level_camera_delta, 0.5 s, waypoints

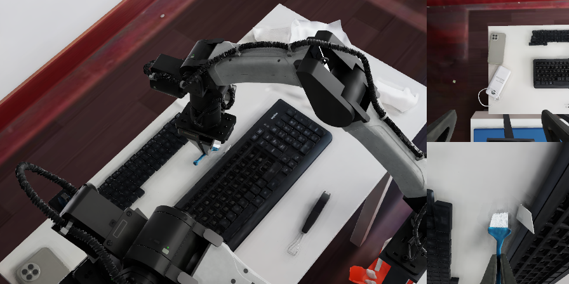R -13 1158 733, 1 99 -11, 91 -5 -41, 5. L -143 849 350, -37 88 30, 65 2 76, 94. Camera 1204, 0 84 54, 100 0 0

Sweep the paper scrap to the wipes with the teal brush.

R493485489504524503495 L500500500
